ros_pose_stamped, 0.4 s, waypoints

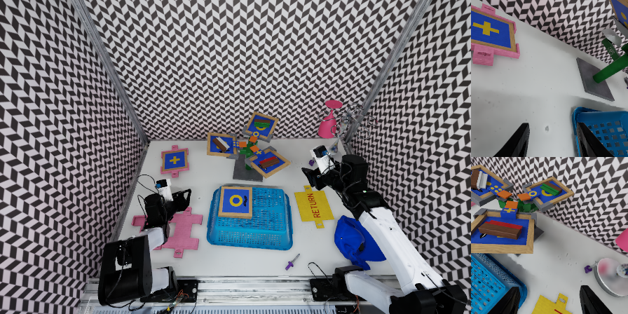R 358 -217 268, 82 35 -45, 48 -86 19, 60. L 350 287 96, 87 -34 -37, -11 -85 51, 50. Camera -107 58 905, 63 1 -78, -1 -100 -1
right_pose: {position: {x: 0.3584, y: -0.2172, z: 0.2677}, orientation: {x: -0.811, y: -0.261, z: -0.522, w: 0.050}}
right_gripper: {position: 0.0600}
left_pose: {position: {x: 0.3496, y: 0.2868, z: 0.0956}, orientation: {x: 0.823, y: 0.088, z: 0.499, w: 0.258}}
left_gripper: {position: 0.0502}

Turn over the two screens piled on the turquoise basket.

right_pose: {position: {x: 0.3339, y: -0.1699, z: 0.2895}, orientation: {x: -0.811, y: -0.415, z: -0.405, w: 0.076}}
right_gripper: {position: 0.0599}
left_pose: {position: {x: 0.3407, y: 0.2659, z: 0.1072}, orientation: {x: 0.810, y: 0.109, z: 0.406, w: 0.409}}
left_gripper: {position: 0.0504}
